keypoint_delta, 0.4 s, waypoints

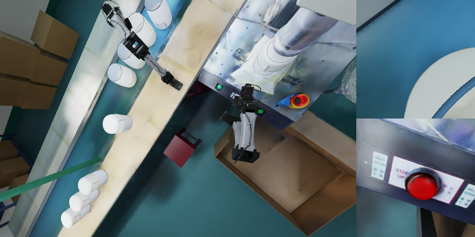R 184 894 105, 6 97 25, 96 1 -26, 0. L -647 797 698, -23 88 42, 94 9 33, 8. Camera 968, -28 96 -3, 96 28 0

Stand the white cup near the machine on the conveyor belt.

R505549504499500501499500501 L500521502494502493509503499
